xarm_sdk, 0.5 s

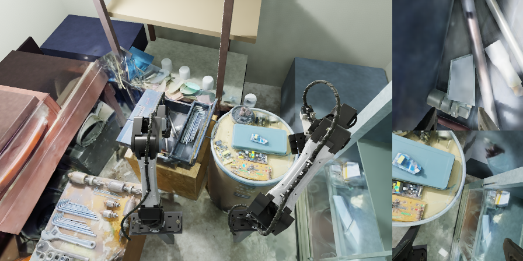R 191 -351 437, 42 -20 -88, 3 -97 24, 93. L 475 223 75, 39 22 -90, -10 -96 -28, 44. Camera -184 31 1135, 53 0 -85, -3 -100 -1
right.set_servo_cartesian([191.1, -351.2, 437.3, 164.9, -23.8, 7.8])
right.set_gripper_position(850)
left.set_servo_cartesian([474.7, 222.8, 75.3, -162.8, -20.2, -12.3])
left.set_gripper_position(401)

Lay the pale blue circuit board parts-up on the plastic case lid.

right.set_servo_cartesian([191.1, -351.2, 437.3, 165.0, -23.8, 7.9])
left.set_servo_cartesian([483.4, 227.7, 34.7, -163.8, -20.6, -12.4])
left.set_gripper_position(429)
